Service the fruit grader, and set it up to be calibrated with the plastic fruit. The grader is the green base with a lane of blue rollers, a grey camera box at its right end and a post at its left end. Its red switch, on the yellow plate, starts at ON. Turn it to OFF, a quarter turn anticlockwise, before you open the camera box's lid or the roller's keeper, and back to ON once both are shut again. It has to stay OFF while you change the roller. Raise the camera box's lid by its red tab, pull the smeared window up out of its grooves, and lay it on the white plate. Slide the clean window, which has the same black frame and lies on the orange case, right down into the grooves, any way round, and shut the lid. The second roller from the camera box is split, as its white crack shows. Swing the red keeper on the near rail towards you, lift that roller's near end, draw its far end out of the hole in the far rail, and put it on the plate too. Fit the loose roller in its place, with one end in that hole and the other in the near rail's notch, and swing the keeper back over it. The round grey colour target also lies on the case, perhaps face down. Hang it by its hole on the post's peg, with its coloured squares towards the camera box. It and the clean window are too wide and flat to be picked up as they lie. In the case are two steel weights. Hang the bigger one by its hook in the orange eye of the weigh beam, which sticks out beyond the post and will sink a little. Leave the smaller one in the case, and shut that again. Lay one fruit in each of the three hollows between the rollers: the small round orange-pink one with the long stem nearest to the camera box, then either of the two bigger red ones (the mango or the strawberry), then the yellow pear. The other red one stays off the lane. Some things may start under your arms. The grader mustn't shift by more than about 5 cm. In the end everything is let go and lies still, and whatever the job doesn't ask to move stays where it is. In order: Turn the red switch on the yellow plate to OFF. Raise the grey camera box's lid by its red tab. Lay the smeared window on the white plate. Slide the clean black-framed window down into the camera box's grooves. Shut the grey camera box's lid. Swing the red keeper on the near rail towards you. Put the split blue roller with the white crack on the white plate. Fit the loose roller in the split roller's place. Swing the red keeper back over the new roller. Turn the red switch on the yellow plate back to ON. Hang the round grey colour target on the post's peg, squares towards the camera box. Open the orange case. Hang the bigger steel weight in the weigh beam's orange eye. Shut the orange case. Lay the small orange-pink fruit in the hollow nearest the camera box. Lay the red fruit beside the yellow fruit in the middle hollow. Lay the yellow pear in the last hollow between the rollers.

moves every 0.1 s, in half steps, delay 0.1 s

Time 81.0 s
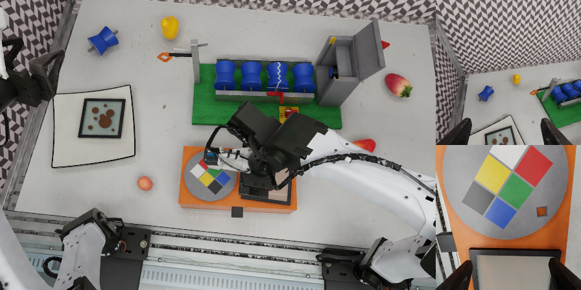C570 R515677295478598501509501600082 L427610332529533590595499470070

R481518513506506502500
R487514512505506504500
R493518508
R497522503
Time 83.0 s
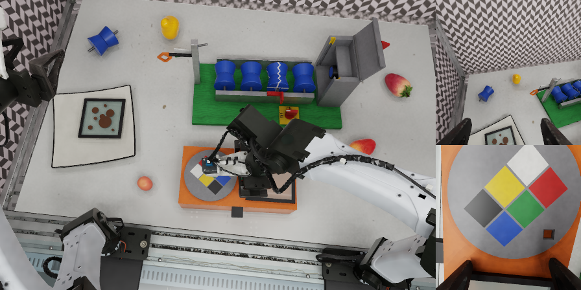C570 R513680295469595501489496599082 L427610332529533590595499470070

R571518467494466479500
R569518467494468479500
R572520470494476479500
R572520473493484478500
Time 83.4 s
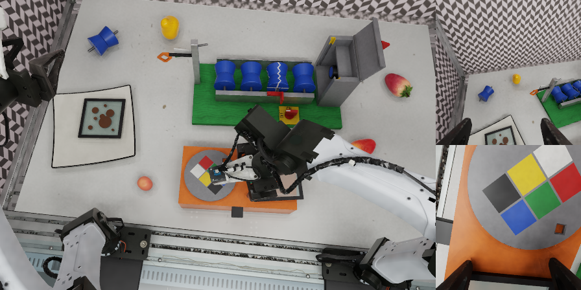C570 R516680294468595498475494597082 L427610332529533590595499470070

R565520477493490478500
R557520478493492478500
R552520479493494478500
R552520479493496478500
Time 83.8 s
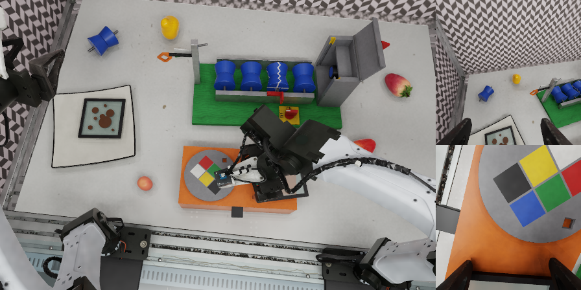C570 R518680293468595497471494595082 L427610332529533590595499470070

R549514471491496476500
R544508462490496472500
R542486465490496475500
R538462472492498479500
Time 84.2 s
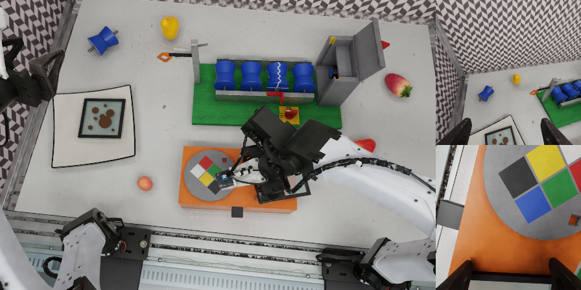C570 R521680292472596495470496595082 L427610332529533590595499470070

R520438486495498488500
R497420500503498500500
R490432502
R494456498
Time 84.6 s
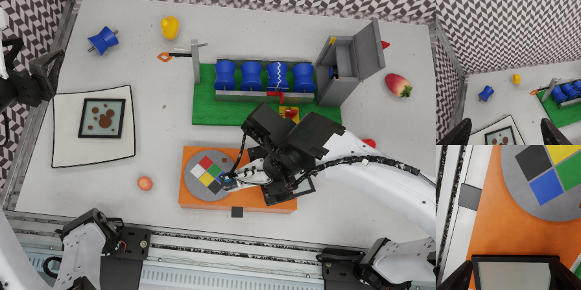C570 R524675290480598493469501595082 L427610332529533590595499470070

R510464485487516512500
R520460480472532523500
R532454475462546531500
R542454473457554534500
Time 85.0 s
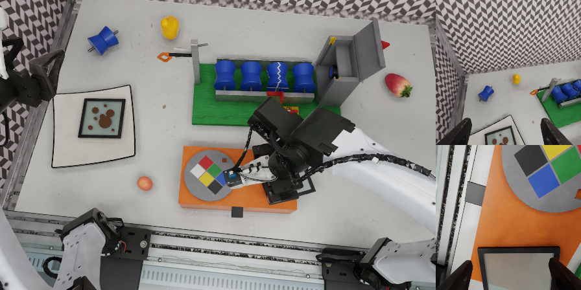C570 R528673290477597489477505597082 L427610332529533590595499470070

R538454469454554537500
R533456468453554539500
R531456471454556540500
R528458474454554540500
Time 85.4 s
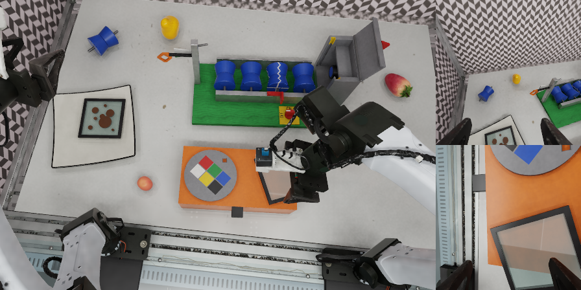C570 R537670289461590481505523597082 L427610332529533590595499470070

R524458479454554540500
R522460484456554541500
R519462487456554541475
R518462492456556541475
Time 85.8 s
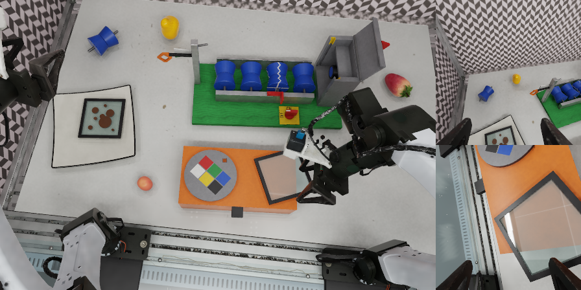C570 R546668288443579479528543585076 L427610332529533590595499470070

R514464499459556541486
R512466505459556541500
R509470511459558541500
R510474516457558543500
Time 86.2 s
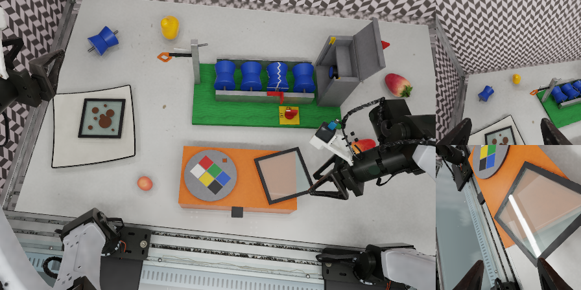C570 R552668290427567485544563564057 L427610332529533590595499470070

R510480522457560543500
R509482529457560543500
R508484533459560541500
R510484543460562542500
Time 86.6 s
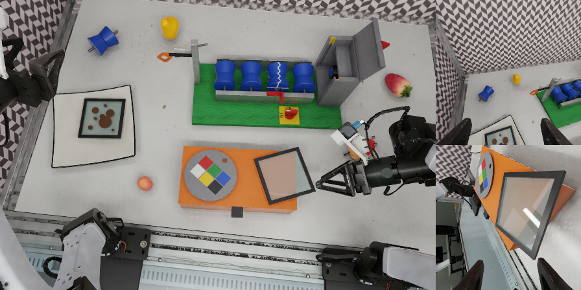C570 R556669292416553496549580534057 L427610332529533590595499470070

R513490546464560541500
R516492549469558539500
R510500543478546531500
R504508538486534525500
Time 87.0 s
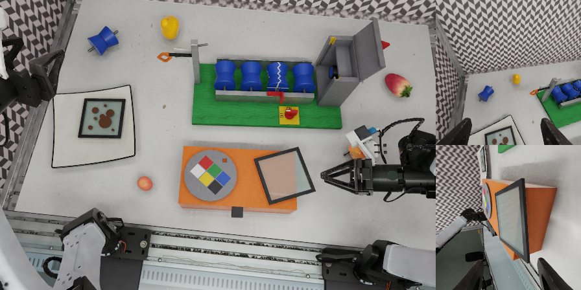C570 R560672296410543512543590503057 L427610332529533590595499470070

R493514526493520520500
R487518518495512517500
R487504518501508514500
R493490520505508512500
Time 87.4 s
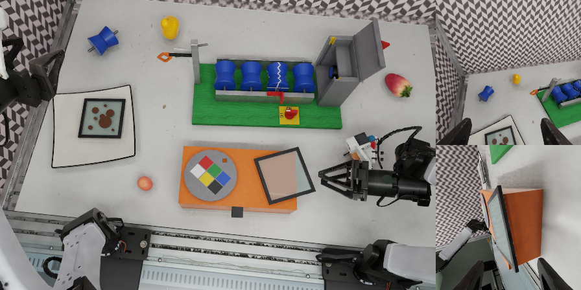C570 R560678296410540517539592492057 L427610332529533590595499470070

R494480522508506512500
R494476519505504512500
R494476516505504512500
R492476515504504514500
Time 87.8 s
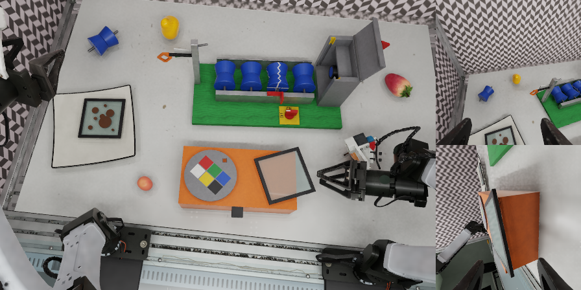C570 R560679297410540518539592492057 L427610332529533590595499470070

R494478513504504511500
R495482512503502508500
R499488510
R501492508
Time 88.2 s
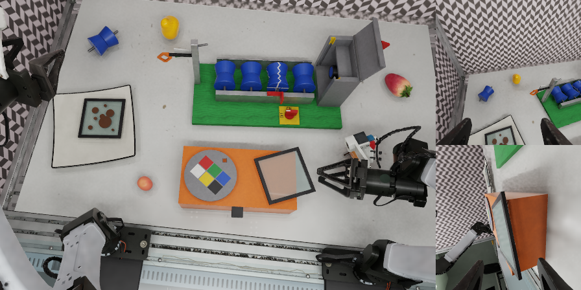C570 R559677298409535520534594492057 L427610332529533590595499470070

R500496503
hold
hold
hold
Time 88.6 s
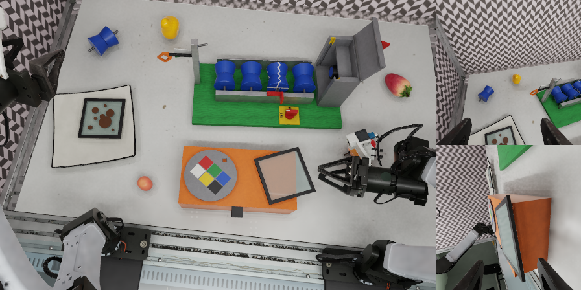C570 R559676299408534521533594493057 L427610332529533590595499470070

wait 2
R495510509501504498500
R487520521501508498500
R478524516501510498500
R476522516503510500500
R476510521506510500500
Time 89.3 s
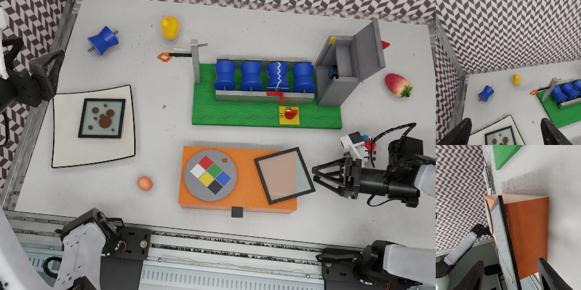C570 R556679299409535521534594490057 L427610332529533590595499470070

R476502527506508500500
R478496528508508499500
R478496528508506499500
R477498523507506498500
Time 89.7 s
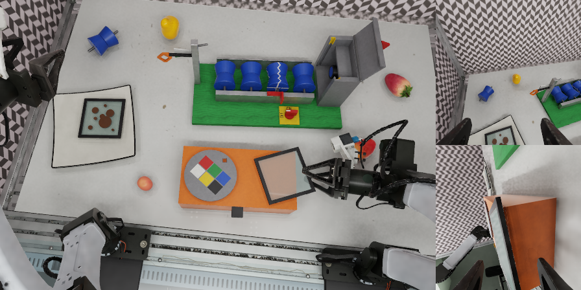C570 R551680299408534521532594489057 L427610332529533590595499470070

R476500519507504495500
R487500518508504494500
R499500523511506494500
R507502522511508494500
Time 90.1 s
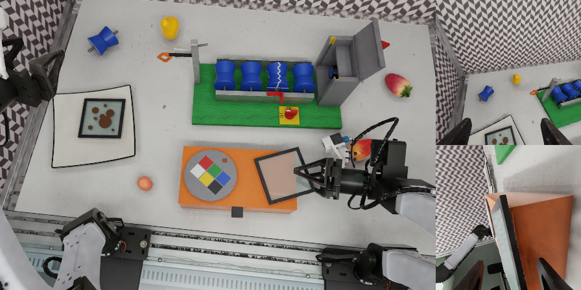C570 R546680299408533519531594488057 L427610332529533590595499470070

R507504519511508494500
R507504517509506492500
R508506515509506492500
R506494511507504495500
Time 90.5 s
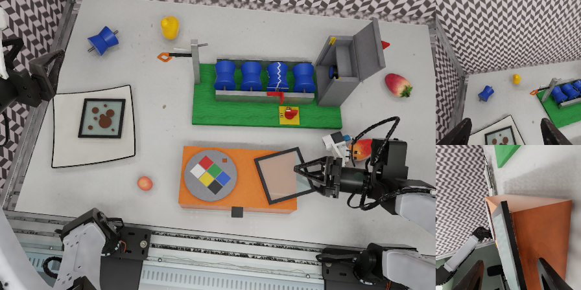C570 R547680300408534521532594488057 L427610332529533590595499470070

R503484505503504497500
R500476503501502498460
R499472502498502499460
R499472502496502499463
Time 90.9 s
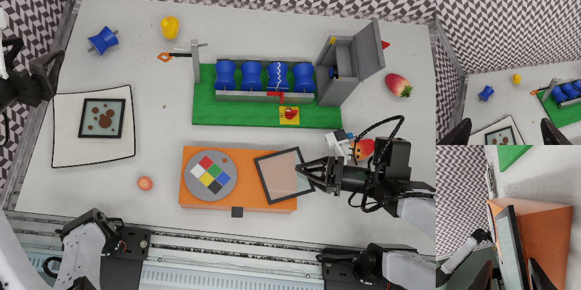C570 R547678301409535524533594491028 L427610332529533590595499470070

R497466503496500499482
R497466503497500500492
R501488498488504495500
R500492497490502496500
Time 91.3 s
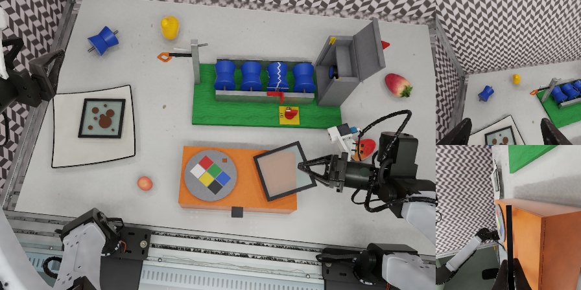C570 R547672302409532524532595495005 L427610332529533590595499470070

R500494500493502496500
R499496502
R499496502
R499496502
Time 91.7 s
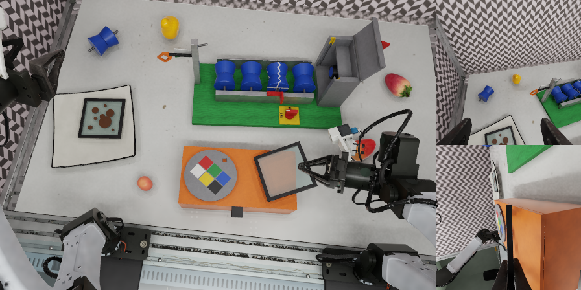C570 R547672302409534524533594492005 L427610332529533590595499470070

R499496502
hold
hold
hold
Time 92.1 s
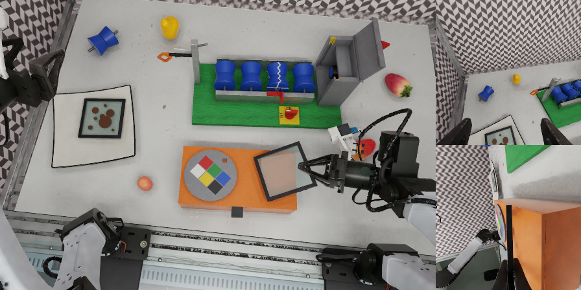C570 R547671302409535524534594491005 L427610332529533590595499470070

hold
hold
R502476494496500499496 L523504510504510498500
R502454489491500498496 L548506521508518497500
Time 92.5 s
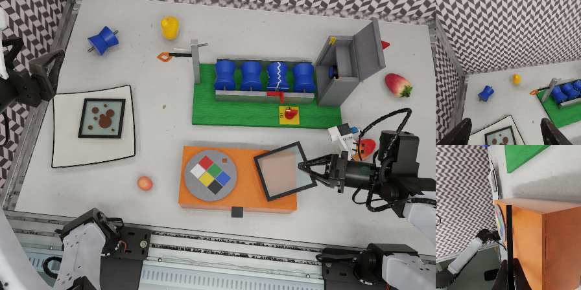C570 R547671302410535524534594490005 L428610332529533590595499469070

R507434495495500490496 L570516527510526495500
R511426502500500484496 L577516530510528495500
R523428525508502470496 L573514532511526496500
R531432543513504455496 L571512531511526496500
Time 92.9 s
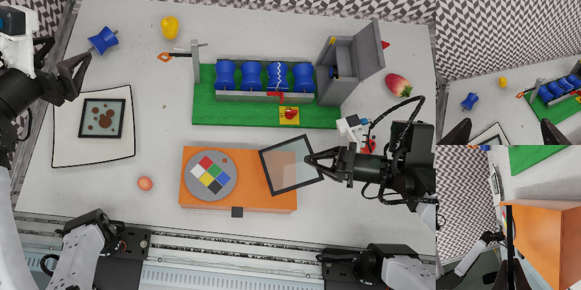C570 R548661304413542526540591489005 L439614335544530585589497455070

R541440560517506444496 L569514534511524496500
R546450566517508435496 L568518535510524495500
R550462568517508432496 L569520536510524495500
R553464570518508428496 L569518536511524494500
